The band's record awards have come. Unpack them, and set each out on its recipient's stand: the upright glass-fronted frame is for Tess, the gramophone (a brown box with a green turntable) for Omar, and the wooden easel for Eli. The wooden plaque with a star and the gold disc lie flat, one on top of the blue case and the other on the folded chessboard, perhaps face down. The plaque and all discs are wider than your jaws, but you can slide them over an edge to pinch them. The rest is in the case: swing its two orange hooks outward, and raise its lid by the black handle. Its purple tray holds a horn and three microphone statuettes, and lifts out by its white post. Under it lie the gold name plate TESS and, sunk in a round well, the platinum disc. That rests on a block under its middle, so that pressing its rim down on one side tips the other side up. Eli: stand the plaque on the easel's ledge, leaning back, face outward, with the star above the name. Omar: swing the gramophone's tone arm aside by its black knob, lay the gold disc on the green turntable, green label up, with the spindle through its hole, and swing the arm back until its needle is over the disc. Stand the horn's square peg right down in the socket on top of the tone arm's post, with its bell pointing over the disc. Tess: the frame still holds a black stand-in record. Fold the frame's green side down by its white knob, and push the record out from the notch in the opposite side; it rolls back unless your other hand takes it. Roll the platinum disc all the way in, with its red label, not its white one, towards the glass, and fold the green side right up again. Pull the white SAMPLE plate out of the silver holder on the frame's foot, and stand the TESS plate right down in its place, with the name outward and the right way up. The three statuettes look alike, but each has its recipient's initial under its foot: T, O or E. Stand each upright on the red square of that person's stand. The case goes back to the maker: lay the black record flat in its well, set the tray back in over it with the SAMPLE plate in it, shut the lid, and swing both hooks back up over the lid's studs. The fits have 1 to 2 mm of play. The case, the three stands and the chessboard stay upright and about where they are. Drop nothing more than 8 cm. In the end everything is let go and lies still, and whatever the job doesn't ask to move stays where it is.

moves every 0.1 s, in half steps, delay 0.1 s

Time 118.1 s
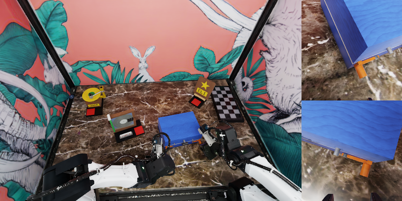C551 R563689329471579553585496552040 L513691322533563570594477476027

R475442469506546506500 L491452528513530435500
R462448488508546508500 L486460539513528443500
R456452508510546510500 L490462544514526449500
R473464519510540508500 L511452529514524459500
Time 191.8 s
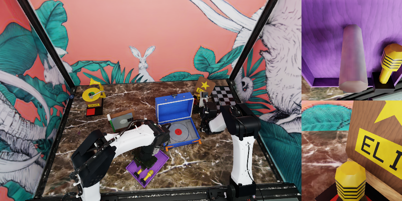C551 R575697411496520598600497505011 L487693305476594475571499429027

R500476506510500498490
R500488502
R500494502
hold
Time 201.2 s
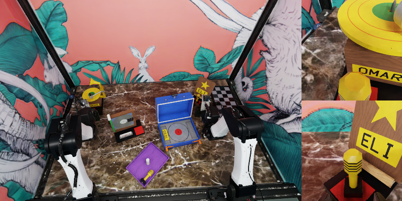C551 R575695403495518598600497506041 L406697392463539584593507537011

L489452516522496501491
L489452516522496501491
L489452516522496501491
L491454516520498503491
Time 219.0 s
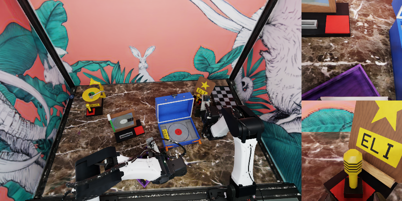C551 R575695403495518598600497506041 L501692327479558579596497528063

L478520493497500514490
L478520493497500514490
L478520493497500514490
L478518493495500512490
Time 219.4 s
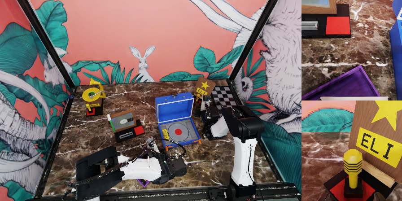C551 R575695403495518598600497506041 L500692328478556580596498528063

L482518491494500510490
L488518491492500508490
L492516492492500504490
L494514492492500502490
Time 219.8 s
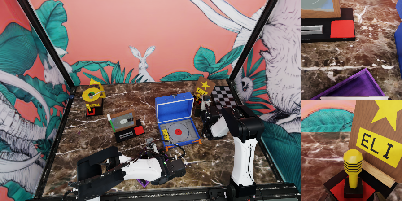C551 R575695403495518598600497506041 L499693328475554581596501528063

L496512492492500502490
L496512492492500502490
L496512492492500502490
L496512492492500502490
L496512492492500502490
L496512492492500502490
L496512492492500502490
L496512492492500502490
L496512492492500502490
L496512492492500502490
L498522492492502500490
L500530492492502500490
L500536492492502500490
L502538492494502498490
L516508507506500492490
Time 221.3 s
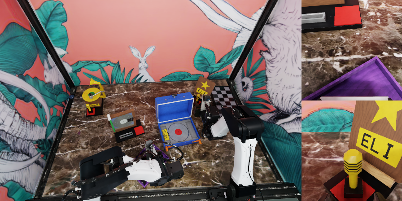C551 R575695403495518598600497506041 L496699325473559576596508527063

L525490515513500489490
L525496513511500488490
L523498513511500488490
L519500513509500488490
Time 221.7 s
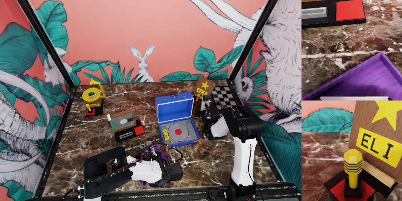C551 R575695403495518598600497506041 L496701325473558577596508528063

L520498511507500488490
L520498511504500490490
L520498509504500490490
L520498509504500490490
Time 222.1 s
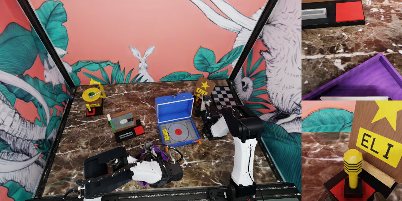C551 R575695403495518598600497506041 L496701325473557578596507528063

L520498509504500490490
L520498509504502492490
L520498509504502492490
L520498509504502492490
L520498509504502492490
L520498509504502492490
L520498509504502492490
L520498509504502492490
L520498509504502492490
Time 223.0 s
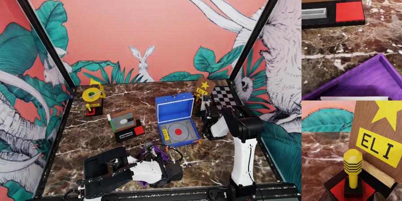C551 R575695403495518598600497506041 L496701325473557578596507528063

L520472509502502492490
L520448509502502492490
L520440509502502492490
L518436509504502492490
L517438515510502492490
L521440519514502493490
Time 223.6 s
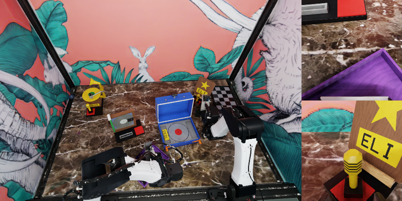C551 R575695403495518598600497506041 L495701324473561574596509528063

L523442521516502491490
L525442523517502489490
L525442523519502489490
L527442523519502489490
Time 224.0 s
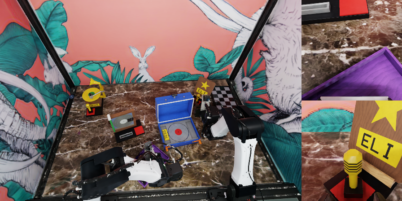C551 R575695403495518598600497506041 L495700323472562574596510528063

L523448523518500491490
L513462519516500495490
L501478512512500501490
L496490508506500502490
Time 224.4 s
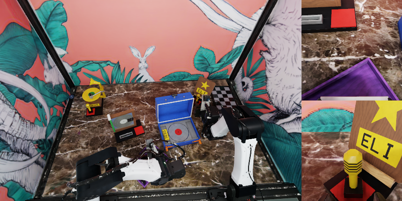C551 R575695403495518598600497506041 L499694326476559577596503528063

L496496504
hold
hold
hold
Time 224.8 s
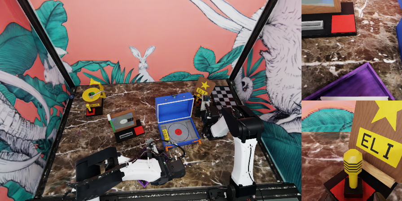C551 R575695403495518598600497506041 L498693326476557579596503527063

hold
hold
hold
hold
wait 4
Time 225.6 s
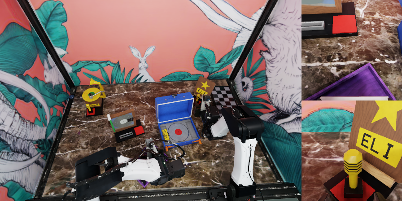C551 R575695403495518598600497506041 L498693326476557578596503528063

hold
L492510490500502498490
L483520479
L477524471500506498490
L483520467502506496490
L495522476502506496490
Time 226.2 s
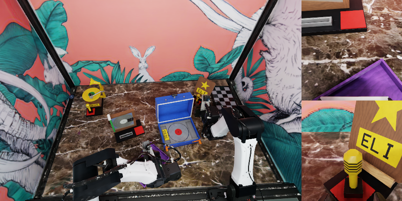C551 R575695403495518598600497506041 L493696324475557578596505526063

L505524486
L506524496500500498490
L506526496
L502530496
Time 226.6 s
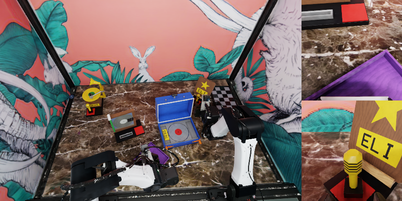C551 R575695403495518598600497506041 L493698322478557579597503524063

L502532494
L504522496
L510510498500500500490
L508506498
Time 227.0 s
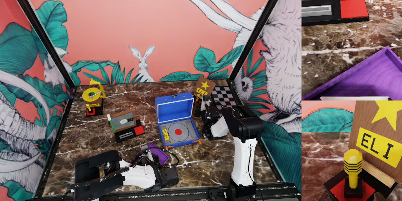C551 R575695403495518598600497506041 L493700322478557579597504524063

L508506496
L508506496
L508506498
L508506498
L508508498
L508506498
L508506498
L506502498
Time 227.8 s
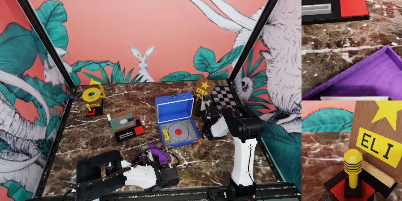C551 R575695403495518598600497506041 L493701322478557579597504525063

hold
hold
hold
L500500500500500500518
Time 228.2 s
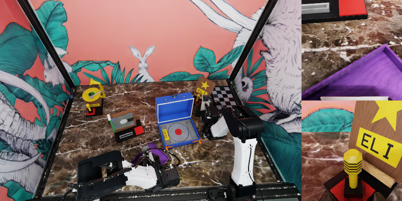C551 R575695403495518598600497506041 L494701322478557579597503525063

L500500500500500500518
L500500500500500500516
hold
hold
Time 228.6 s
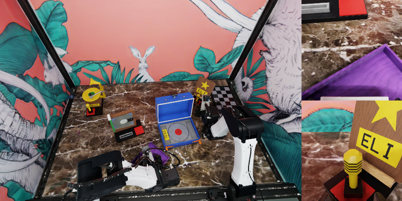C551 R575695403495518598600497506041 L494701322478557579597503525079

hold
L498470500500500502500
L496440498500500504500
L494420498
L492412498
L488420497498502502500
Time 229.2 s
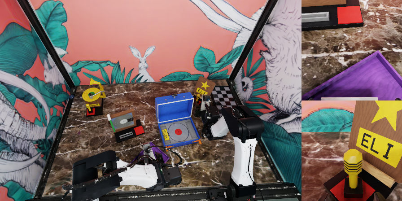C551 R575695403495518598600497506041 L496694322478557579597503524079

L488432497
L464444508492502506500
L441452519486502507500
L425452527482502507460
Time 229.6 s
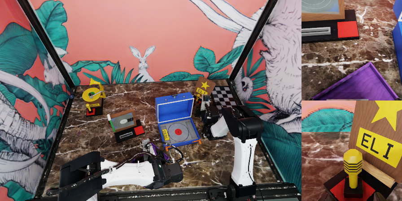C551 R575695403495518598600497506041 L495684323480557579597501524079

L419454528480502507460
L431454525480504507470
L441452525482506505490
L443452523482508505495
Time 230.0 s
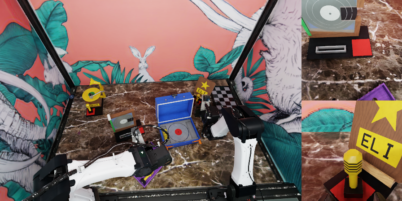C551 R575695403495518598600497506041 L484674329478562576596500528034

L447446526482508501500
L447442526484508499500
L447442526484508497500
L449446526484508497500
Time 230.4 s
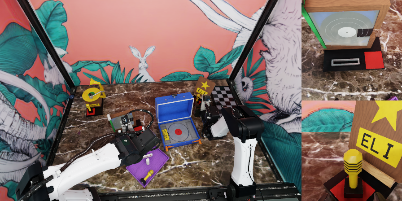C551 R575695403495518598600497506041 L475666335477566571596502529031

L449448526484510497500
L451450528484510495500
L451450528486510495500
L451456530486510495500
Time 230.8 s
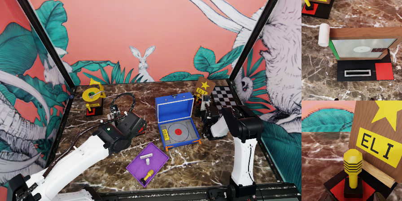C551 R575695403495518598600497506041 L464658341476571566595503531031

L454462532486510495500
L473476521490510496500
L479484521492510496500
L481492519492508496500
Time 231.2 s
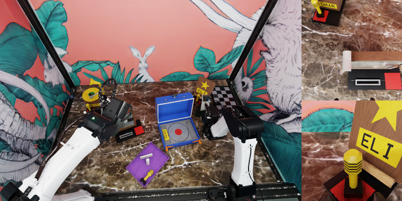C551 R575695403495518598600497506041 L456652346476574562594504533031

L475488525494504494500
L479484523498504494500
L493496516500506494500
L502506510500506494500
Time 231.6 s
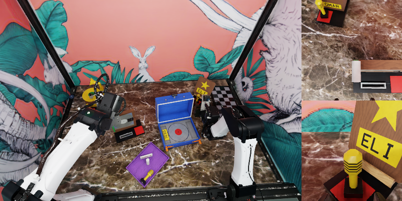C551 R575695403495518598600497506041 L451651349475577559594504534031

L506512508500506494500
L506516510500504496500
L504520508
L504524508498502496500
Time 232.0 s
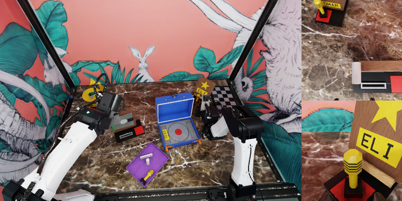C551 R575695403495518598600497506041 L451652349476578558594504533031

L504520508
L504514508
L504508506
L502506506
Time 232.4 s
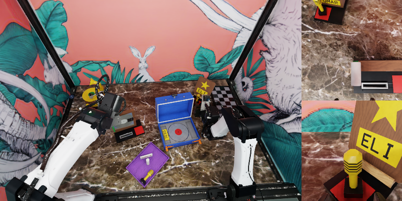C551 R575695403495518598600497506041 L451655349476578557594505533031

L502506506
L502506506
L504504504
L504498502
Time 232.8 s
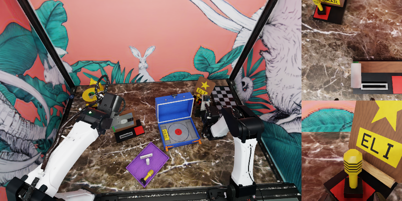C551 R575695403495518598600497506041 L451656350476579557594504533031

L502496502
hold
hold
L498498498
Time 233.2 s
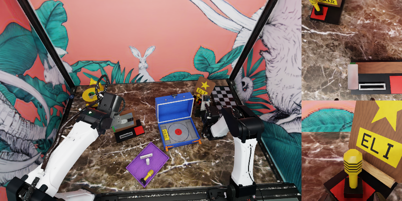C551 R575695403495518598600497506041 L451656351478579558595503532031

L498496498
L498496498
hold
hold
hold
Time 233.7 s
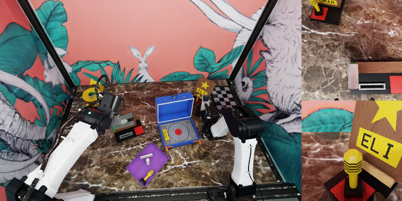C551 R575695403495518598600497506041 L451656350478578558595503532031

hold
L498512510
L497522518502500500500
L499526522
L501528520
L503526520
L503528518
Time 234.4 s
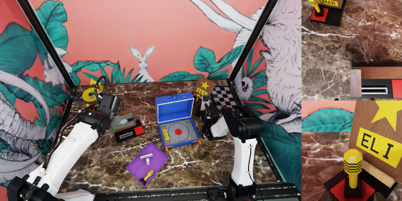C551 R575695403495518598600497506041 L450658352478578559594502533031

L503528516
L503526516
L503522514
L501522512
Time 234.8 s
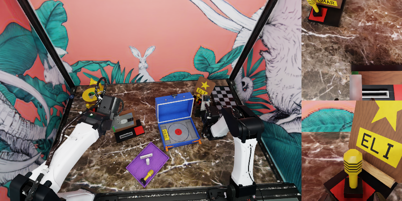C551 R575695403495518598600497506041 L450661353478577559594502533031

L502522508496500502500
L502520506
L504516506
L504514506
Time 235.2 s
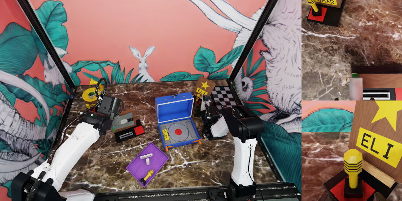C551 R575695403495518598600497506041 L449662354478578559594502533031

L502512506
L502510506
L502512504
L502510504
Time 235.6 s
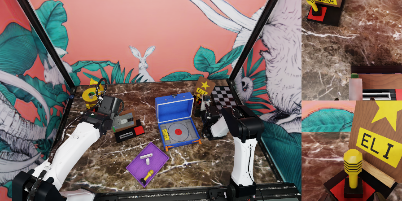C551 R575695403495518598600497506041 L450663354477578558594503533031

L502504502
hold
hold
hold
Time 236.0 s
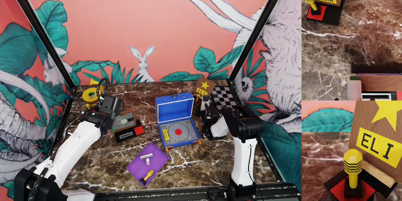C551 R575695403495518598600497506041 L450664355477578558594503533031

L500500500500500500479
L500500500500500500479
L500500500500500500489
hold
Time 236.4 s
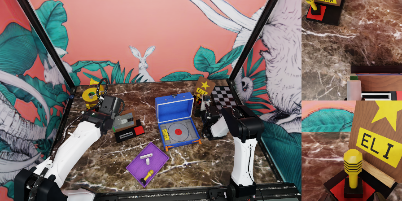C551 R575695403495518598600497506041 L450664355477578558594503533013

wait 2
R513486477500498496500 L482496493502504498500
R524472453500494490500 L463494486504508498500
R531462431499492488460 L439500479506508498500
R535444430501490486460 L429508477506508498500
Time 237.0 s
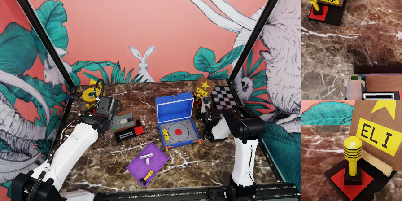C551 R576696398494521598600495507031 L446664353478578558595503533013

R531440431503490486480 L431516481506508498500
R525450429501488484500 L435520483506510500500
R515460425501486478500 L439528487508510500500
R510460422501486474500 L442530491510510500500
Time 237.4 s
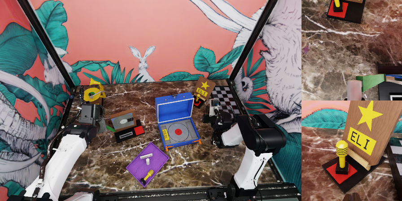C551 R582687387492520598599489510000 L432669348477578558594503533013

R487460423504482466500 L448536496512508501500
R469458425506478460500 L452536500514508501500
R472476449503482468500 L472518509514508499500
R464486454504482464500 L475522513514508499500
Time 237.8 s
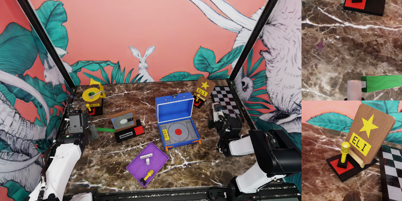C551 R582678376488516598595475516000 L422678344476578558594504533013

R458492454504484460500 L473530513512508501500
R464496458504486466500 L475526513512506501500
R460484460510486462500 L475534515512506503500
R456484462512488458500 L475540515514504503500
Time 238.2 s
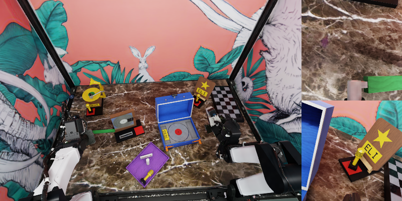C551 R575675370480515597588459524000 L417686343477578558594504533013

R440484455512484453500 L473554511512504503500
R440482457514486451500 L478558509510502500500
R442480465518488451500 L488542505506502500500
R439484471518490453500 L494530504504502500500
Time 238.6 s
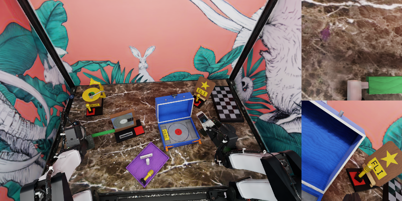C551 R563670364471511595575441530000 L414697341477578558594503533013

R465492482514496465500 L496510504
R465484486518496467500 L496508500502502500500
R457474488521496469500 L498506498
R460474490519496475500 L498506498
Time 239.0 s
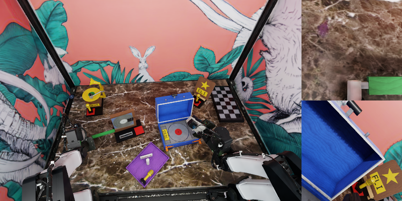C551 R554669361465510593560426530000 L414700341478578558594503533013

R450470490523494475500 L498504498
R446468492525494471500
R428468491529492469500 L498502498498502500518
R420468490532490467500 L498502498498500500518
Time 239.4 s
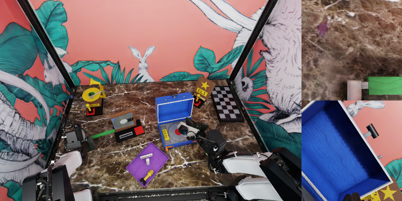C551 R544668357459509591546416529000 L414701341478578558594503533016

R450472498525496477500 L498502498498500500510
R452472500525496477500 L509478480496502498500
R444474499527496477500 L518454463492502496500
R450478502521496483500 L515454469494502498500
